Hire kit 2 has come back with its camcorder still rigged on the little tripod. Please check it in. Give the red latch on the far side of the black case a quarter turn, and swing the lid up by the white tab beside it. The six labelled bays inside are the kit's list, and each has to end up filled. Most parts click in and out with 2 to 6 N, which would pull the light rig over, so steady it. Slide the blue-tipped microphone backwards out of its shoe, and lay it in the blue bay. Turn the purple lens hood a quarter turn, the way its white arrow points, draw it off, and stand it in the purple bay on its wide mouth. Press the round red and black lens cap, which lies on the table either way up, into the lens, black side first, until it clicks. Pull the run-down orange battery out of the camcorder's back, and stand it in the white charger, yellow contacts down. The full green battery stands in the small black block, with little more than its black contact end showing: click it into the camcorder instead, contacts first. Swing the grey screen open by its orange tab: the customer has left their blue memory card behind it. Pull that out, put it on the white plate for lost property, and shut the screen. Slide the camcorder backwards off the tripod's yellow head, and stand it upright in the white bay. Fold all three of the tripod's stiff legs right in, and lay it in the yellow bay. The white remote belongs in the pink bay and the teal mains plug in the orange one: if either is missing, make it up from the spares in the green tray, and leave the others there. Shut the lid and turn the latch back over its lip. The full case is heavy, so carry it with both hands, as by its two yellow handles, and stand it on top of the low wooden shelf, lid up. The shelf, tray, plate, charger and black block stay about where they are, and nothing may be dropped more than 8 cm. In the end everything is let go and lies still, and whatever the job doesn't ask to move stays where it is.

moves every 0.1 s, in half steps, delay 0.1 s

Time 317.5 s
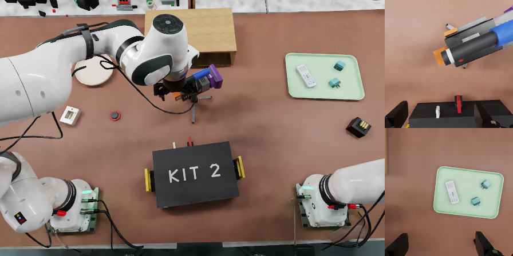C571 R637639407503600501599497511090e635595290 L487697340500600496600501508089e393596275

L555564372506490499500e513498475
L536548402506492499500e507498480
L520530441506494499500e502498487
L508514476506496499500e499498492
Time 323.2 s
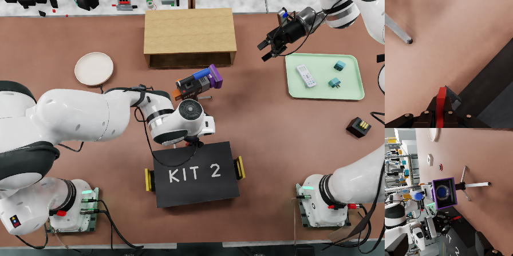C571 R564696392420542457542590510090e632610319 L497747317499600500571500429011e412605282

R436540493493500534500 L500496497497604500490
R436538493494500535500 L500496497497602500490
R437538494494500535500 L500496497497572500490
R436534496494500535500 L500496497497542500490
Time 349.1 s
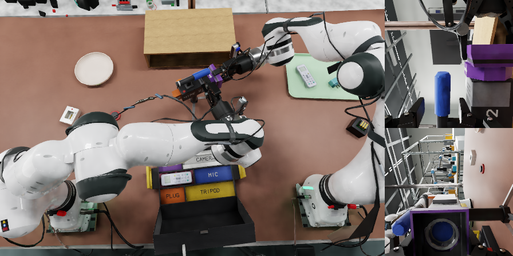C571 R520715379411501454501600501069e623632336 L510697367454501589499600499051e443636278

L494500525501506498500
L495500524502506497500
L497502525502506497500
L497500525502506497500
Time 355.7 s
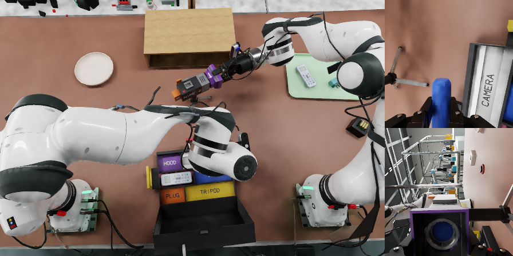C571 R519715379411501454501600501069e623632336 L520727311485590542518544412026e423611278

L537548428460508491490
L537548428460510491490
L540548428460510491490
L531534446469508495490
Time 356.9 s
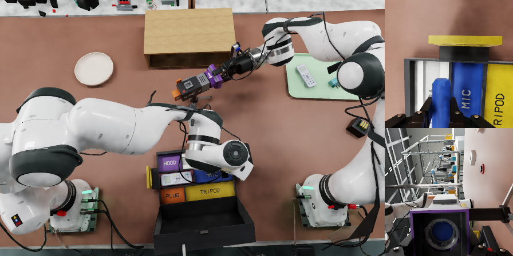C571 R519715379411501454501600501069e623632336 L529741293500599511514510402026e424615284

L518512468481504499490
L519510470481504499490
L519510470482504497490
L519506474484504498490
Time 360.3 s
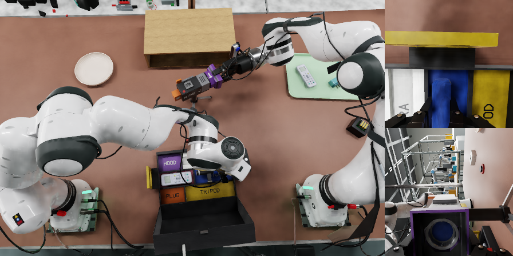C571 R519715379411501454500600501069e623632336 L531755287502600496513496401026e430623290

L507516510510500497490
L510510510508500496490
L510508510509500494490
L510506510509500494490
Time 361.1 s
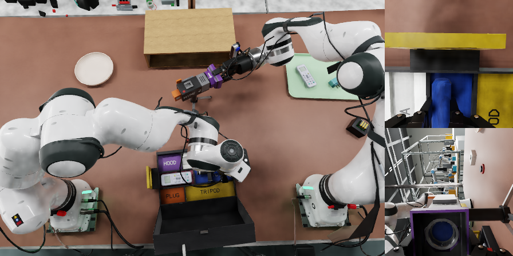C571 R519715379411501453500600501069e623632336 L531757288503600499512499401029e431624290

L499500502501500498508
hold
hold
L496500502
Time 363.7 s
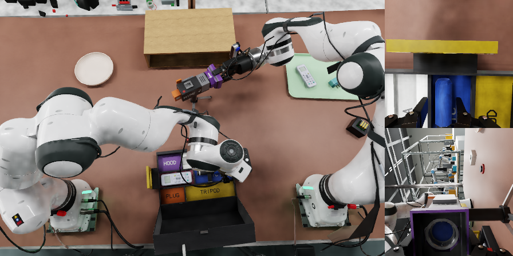C571 R519715379411501453500600501069e623632336 L533753288505600500513500401041e429622289

L446400575498494506500
L432402599496492505500
L426406607495490504500
L427408605493488503500
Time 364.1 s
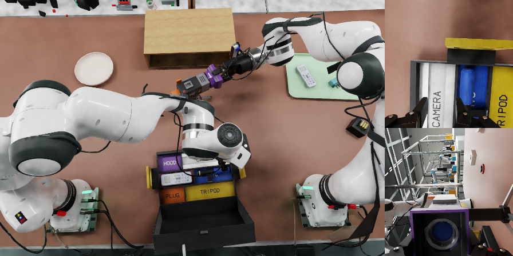C571 R519715379411501453500600501069e623632336 L526737303504600503517502401041e419613289

L430406600492488504500
L437404595492488504500
L442402594493488503500
L448402593492488501540
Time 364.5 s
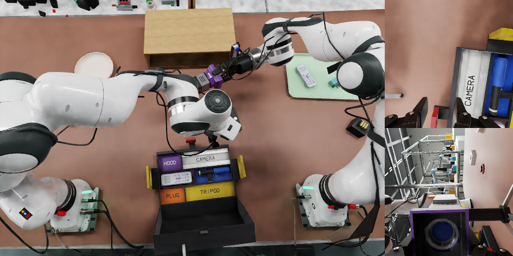C571 R519715379411501453500600501069e623632336 L517726320502600503523502403041e411607289

L454400595492486501540
L460404597492486501540
L467410597491486499534
L479426581491488499522
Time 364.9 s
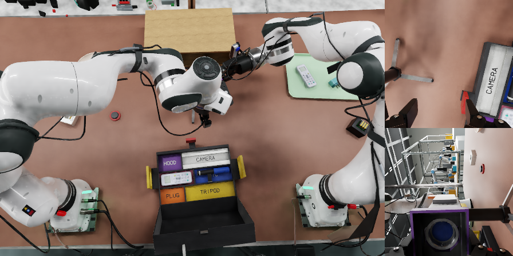C571 R519715379411501453500600501069e623632336 L507712336500600503531503405074e404604288

L485440566490490497509
L490450555490492497500
L493456551490492497500
L491460553490492497500
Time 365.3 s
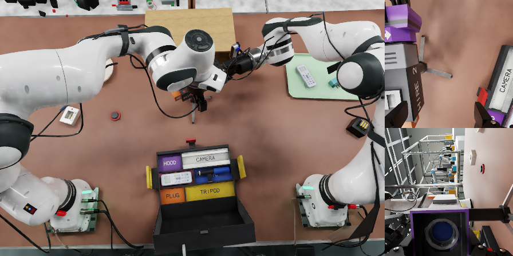C571 R519715379411501453500600501069e623632336 L502703350499600504538504408089e401603290

L492462556490492497500
L496468554490494497500
L499476549488496496500
L506484539489498495500
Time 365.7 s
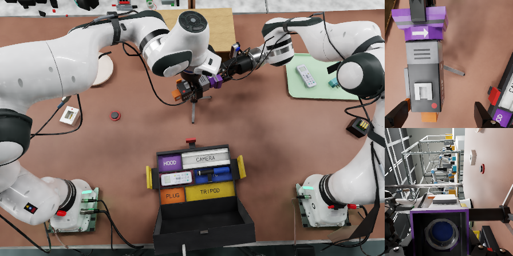C571 R519715379411501453500600501069e623632336 L497699358498600504543505410089e401603291

L515492523489500495500
L519498518489500495500
L519498514488500496500
L518498516488500496500
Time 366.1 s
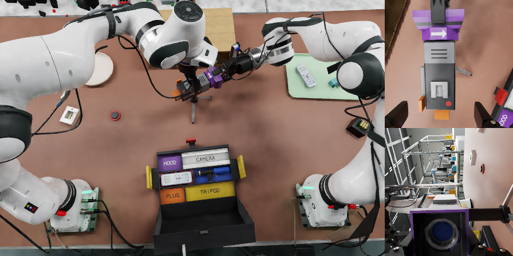C571 R519715379411501453500600501069e623632336 L495697363498600504545505411089e400603292

L517498517488500496500
L517498517489500495500
L518500516489500495500
L518500516489502495500
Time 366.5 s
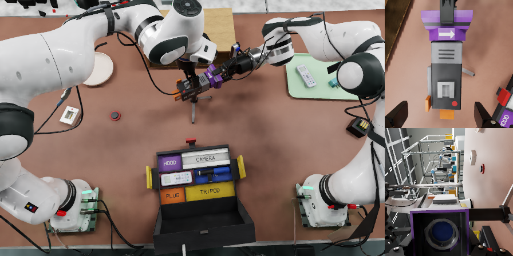C571 R519715379411501453500600501069e623632336 L494696366497600504546505412089e400604293

L520500510489502495500
L523500506489504495500
L524502500489504495500
L524502498489504495500
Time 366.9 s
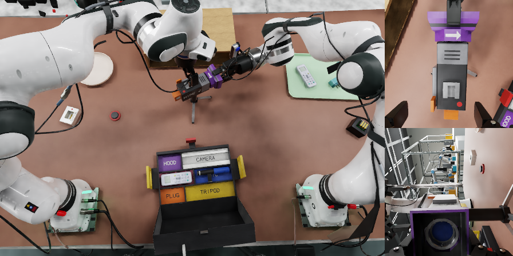C571 R519715379411501453500600501069e623632336 L493696368498600504547505412089e400604294

L524502498489504495500
L524502498489504495500
L522502501491502496500
L518502503494502498500
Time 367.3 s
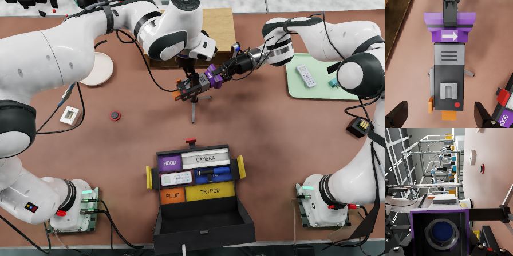C571 R519715379411501453500600501069e623632336 L494696368499600501546502411089e401605295

L513500502
L508498499
L505496496
L501496496
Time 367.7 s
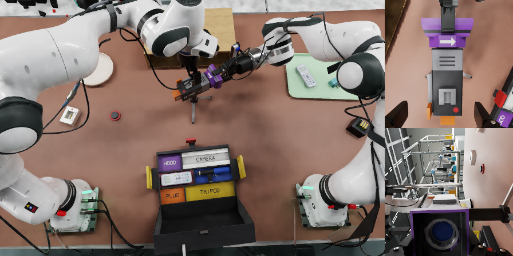C571 R519715379411501453500600501069e623632336 L496696368500600499545499411089e402607297

L497496498
L494498498
L493498500
L493498500
L494498498
L495498496
L495498496
L495498496
L495518496
L496540495
L496556495
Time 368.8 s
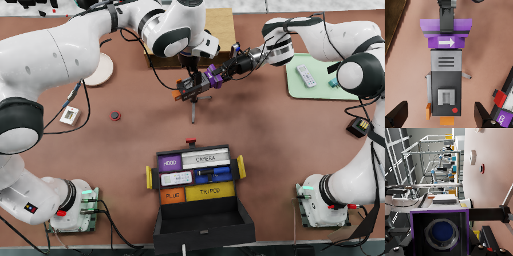C571 R519715379411501453500600501069e622632336 L496697368499600498545499411089e403607297

L500564500
L502566504
L505564506
L509552509
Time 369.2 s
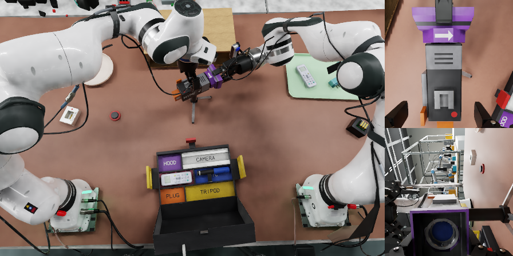C571 R519715379411501453500600501069e622632336 L495705367499600498545499411089e403607297

L511548508
L513542509
L513538509
L512536511
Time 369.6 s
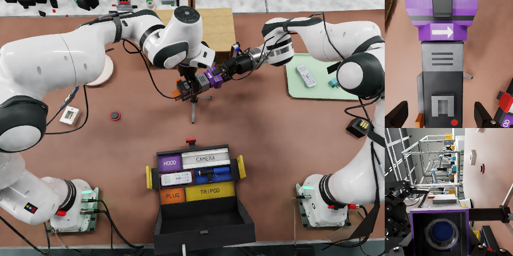C571 R519715379412501453500600501069e622632336 L495709366499600497545498411089e403608298

L512534511
L512534511
L512534511
L512532511
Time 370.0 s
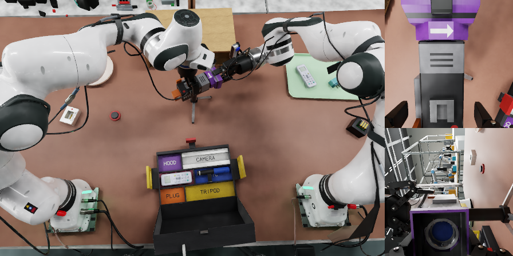C571 R519715379412501453500600501069e622632336 L495712366499600497545498411089e403608298

L511526513
L511522513
L511518513
L511516513
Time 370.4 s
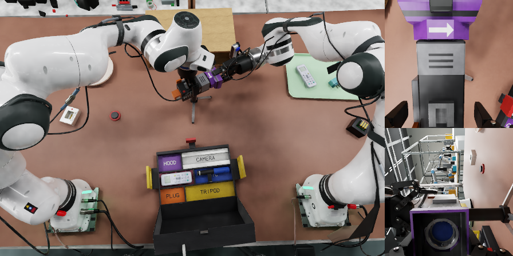C571 R519715379412501453500600501069e622632336 L495714366499600497545497411089e404609299

L511516513506498499460
L511516513506498499460
L507514510504500501460
L505512506504500501460
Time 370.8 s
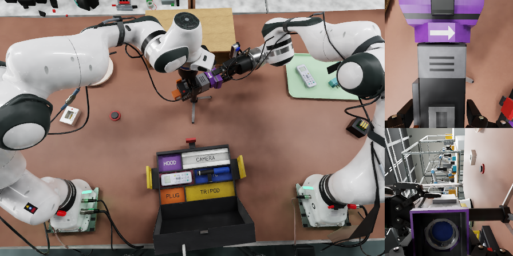C571 R519715379412501453500600501069e622632336 L496714367500600498546498411068e404609299

L506510505502500501460
L506510505502500501460
L506510505502500501460
L506510505
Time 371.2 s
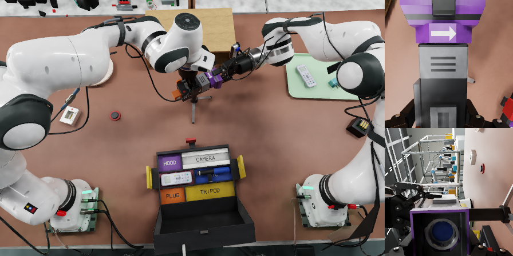C571 R519715378412501453500600501069e622632336 L496715367499600499546499411066e404609299

L506510505
L506510505
L506510505
R502500501514500508490 L506510505
R502500501528500515490 L506510505
R502500501541500522490 L506510505
R502500501549500525490 L506510505
R502500501550500526490 L505510504
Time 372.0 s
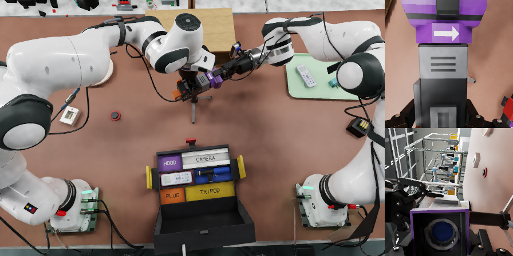C571 R519715379411501453494599513069e622632336 L496715367499600499546499411066e404609299

R502500501550500526490 L505510504
R500500500550500526490 L505510504
R500500500552500527490 L505510504
R500500500552500527490 L505510504
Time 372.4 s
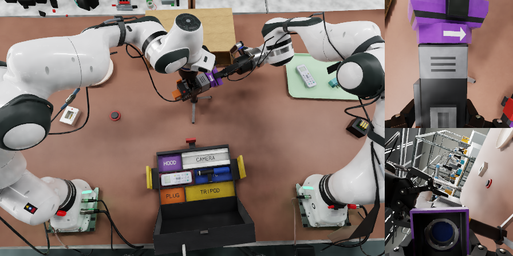C571 R519715379411501454482591537069e622632336 L496715367499600499546500411066e404609299

R500500500552500527490 L505510504
R500498500552500527490 L505510504
R500498500552500527490 L505510504
R500498500552500527490 L505510504
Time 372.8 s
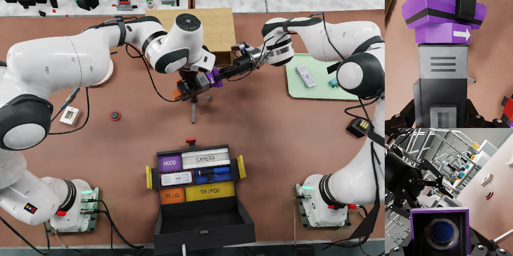C571 R519715379411501454470576558069e622632336 L496715367499600499546500411066e404609299

R500498500552500527490 L505510504
R500498500552500527490 L506510505
R500498500552500527490 L506510505
R501498498552500527490 L506510505
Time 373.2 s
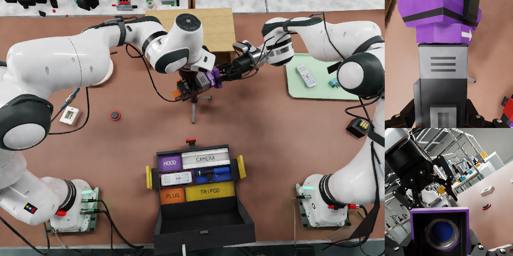C571 R519715379411501454461551576069e623632336 L496715367499600499546500411066e404609299

R501498498552500527490 L506510505
R501498498552500527490 L506510505
R501498498551500529490 L506510505
R501498498551500529490 L506510505
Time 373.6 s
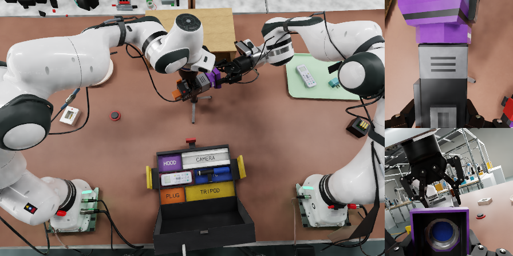C571 R519715379411501454456529585069e623632336 L496715367499600499546500411066e404609299

R501498498551500529490 L506510505
R501498498536500521490 L506510505
R501498498522500514490 L506510505
R501498498511500508490 L506510505
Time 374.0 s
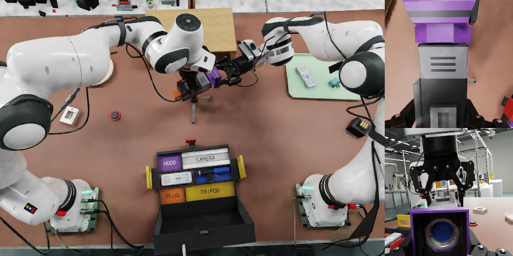C571 R519715379411501454454504589069e624632336 L496715367499600499546500411066e404609299

R501498498506500505490 L506510505
R501498498504500505490 L506510505
L506510505
L506510505
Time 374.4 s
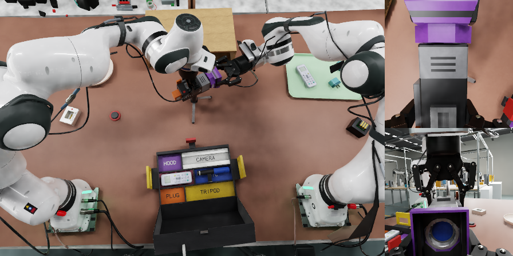C571 R519715379411501454454500589069e625632336 L496715367499600499546500411066e404609299

L506510505
L506510505
L506510505
L506510505
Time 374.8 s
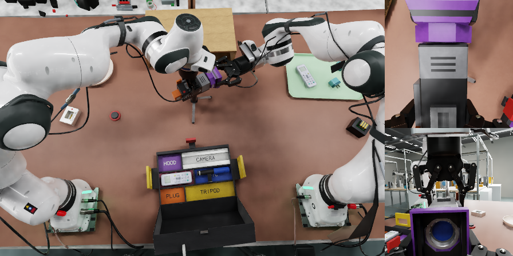C571 R519716379411500455455500589069e626633337 L496715367499600499546500411066e404609299

L506510505
L506510505
L506510505
L506510505
R507496500 L506510505
R512496504 L506510505
R520496507 L506510505
R526496511 L506510505
R540496519 L504510505
R551496525 L504510505
R558496529 L504510505
R561496532 L504510505
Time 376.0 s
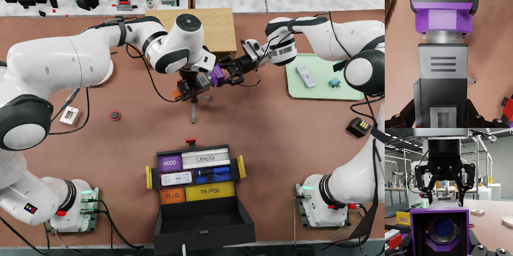C571 R523716381411500455455499589069e628633337 L496714367499600499546500411066e404609299

R555480530495498506490 L504510505
R545462527491498516490 L504510505
R529440521486498527490 L504510505498500499524
R517426517480498535490 L504510505498500499524
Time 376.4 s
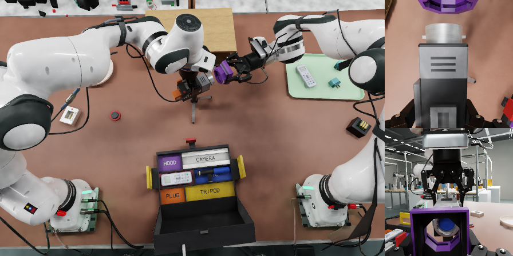C571 R531713383411497455455499589069e632633338 L496714367499600499546500411066e404609299

R506416519475500541490 L504510505498500499524
R499410522472502546490 L502508504498500499517
R497408525471502548490 L500474503
R500406527471502548490 L499440504
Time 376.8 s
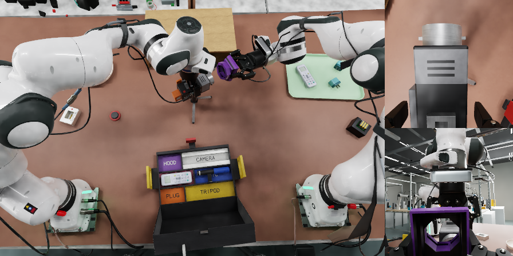C571 R533703382414478454453499588069e635636339 L496718367499600499546499411089e405610300

R502414528474502543490 L499410502
R505420528476502540490 L494396495
R505442528482502529490 L503396492505500489500
R506462526487502518490 L515400493513502475500
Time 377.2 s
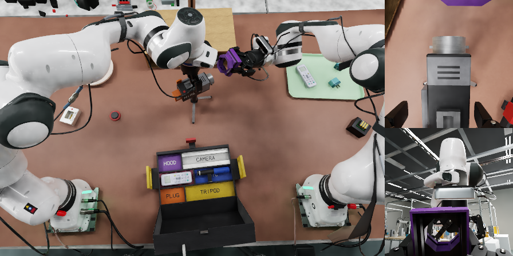C571 R532691382421456458453499588069e637640341 L498708371501600501547501412089e404609299

R506476526490502510490 L524418495517502463500
R504480525491502509490 L523434492517502456500
R504482525493502507490 L516448492518502454500
R502482524493502507490 L510454493518502454500
